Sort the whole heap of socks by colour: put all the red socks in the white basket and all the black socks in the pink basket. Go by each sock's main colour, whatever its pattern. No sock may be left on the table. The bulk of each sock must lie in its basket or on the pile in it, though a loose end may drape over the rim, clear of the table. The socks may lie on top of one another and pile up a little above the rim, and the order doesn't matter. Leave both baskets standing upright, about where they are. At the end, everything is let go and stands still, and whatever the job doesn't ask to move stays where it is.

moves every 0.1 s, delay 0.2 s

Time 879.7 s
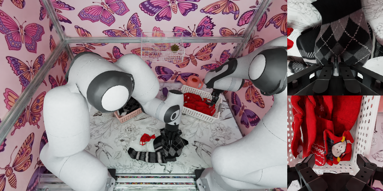C550 R621699406499600500537501593085e602560320 L542711334499592461600504508004e473566320

L501499500
L501488500
L501476500
L497465500500502500496
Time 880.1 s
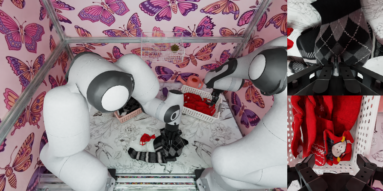C550 R621699406499600500537501593085e602560320 L542711335499592461600504508004e473565319

L492463501500504499496
L491474501499503499496
L487476503499506500496
L484475504500510500496
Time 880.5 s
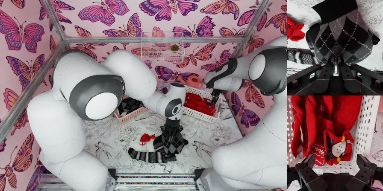C550 R621699406499600500537501593085e602560320 L541698335498592462600504505004e468560311

L485475505500508500496
L481477506500508499496
L476482507500509499496
L477484508500507500496
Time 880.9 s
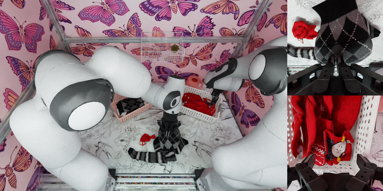C550 R621699406499600500537501593085e602560320 L535688337495592462600503493004e463556304

L477482508500508500496
L476483507500510500496
L476485508500508500496
R499487500 L472481509500509500496
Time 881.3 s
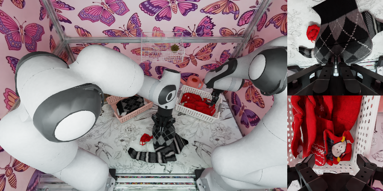C550 R621699406499600500537501593085e602560320 L526681341491593463598502480004e458554297

R499474499 L469479510500512499496
R495465497 L463475513500513499496
R493467495 L463475512501513499496
R489471493 L465477511501513500496
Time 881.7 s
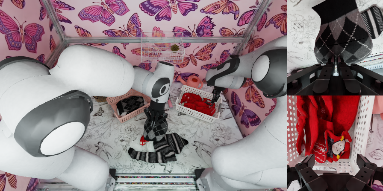C550 R621692406499600500537500593085e601558316 L514672346486593466594501465004e454552290

R487471492 L465477511500512500496
R482469489 L464475512500512500496
R477469487 L464475513500513499496
R480477488 L474482509500510500496
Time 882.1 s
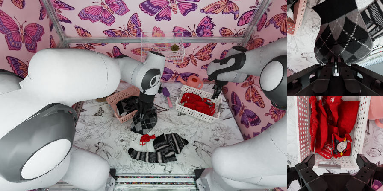C550 R616679403499600500537500593085e598554305 L499662351481593470585500447004e449552281

R487486491 L483489505500505500496
R493494494 L491495503500504500496
R493495496 L491494502500503500496
R493493496 L491494502500502500496
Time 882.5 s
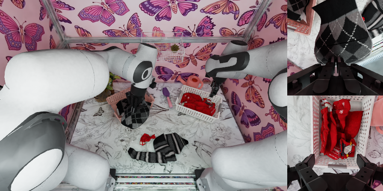C550 R608670399499600500537501593085e596552295 L490655355478594473578500437004e446552276

R495494496 L493496502500502500496
R497496497 L494497502
R496496498 L494497501500502501496
R495495497 L493496501500503500496
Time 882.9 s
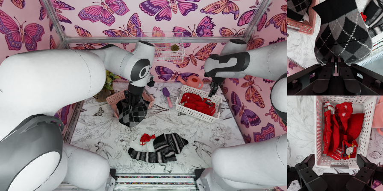C550 R605668398499600500537501593085e595551292 L487653356478594474576500435004e445552274

R496496497 L495496501
R498498498 L496498501
L498500500
hold
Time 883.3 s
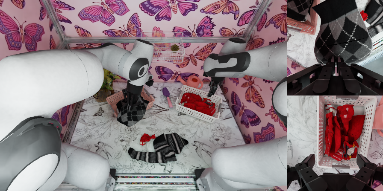C550 R603666397499600500537501593085e595551290 L485652356477594475574500433004e445552273

hold
R489503494500498499493 L498504507
R477506487500496499493 L496507514500501501496
R469507482500495499495 L496510520499502500496
R471506483501495499500 L497510519
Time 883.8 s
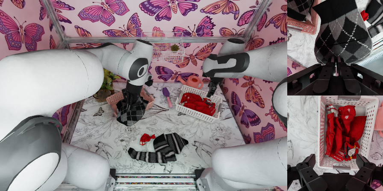C550 R600667395499600499535501594080e595551289 L485653358477594475574500432004e445552275

R473506485501495500500 L496509519500501500496
R471507484500495500500 L496509519
R471507484500495500500 L497509519500502500496
R471506485501495500500 L496509519
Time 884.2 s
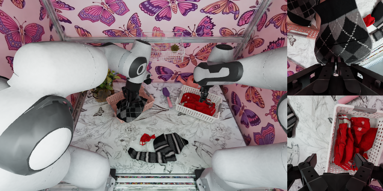C550 R588670388500600499527500596078e593551284 L483657365476594475572500431004e448551283

R471507484501495500500 L496509519
R471507483500495500500 L496509519500501500496
R470507484500495500500 L497509519500502500496
R471507485501496501500 L497510519
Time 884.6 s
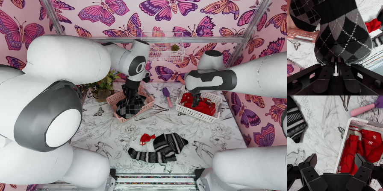C550 R575673382501600500519500598078e592551280 L481661373476594475571499430004e449552290

R471507484501496500500 L496509519500502500496
R471507483500495500500 L495509519
R470506484500495500500 L496509519
R471507485500495501500 L496510519500501500496
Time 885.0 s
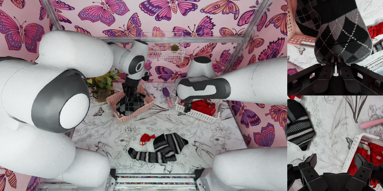C550 R563676375501600500512500599078e591551278 L480665380475594475569499428004e450553298

R472508484501495500500 L497510519500502500496
R471508484500495500500 L497509519
R470507485500495500500 L496509519500502501496
R470507486500495500500 L496509519
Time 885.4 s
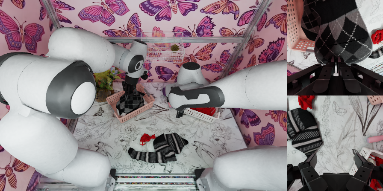C550 R550679368501600500504500600078e590551278 L478669388475594476568499426004e451554305

R470508486500495500500 L496510519
R470508484500495500500 L496510519500501500496
R470507485500495501500 L496511519500502500496
R470507485500495501500 L497512518
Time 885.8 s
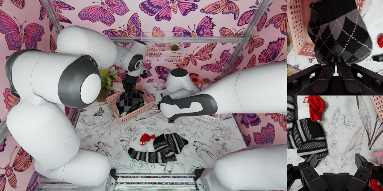C550 R538682361501600500496500600078e588551279 L477673395474593476566500425004e452557313

R470508485500495500500 L497512517500502500496
R470509485500496500500 L496513517
R471511486501495500500 L497515514
R472514486501495500500 L498517512500501500496
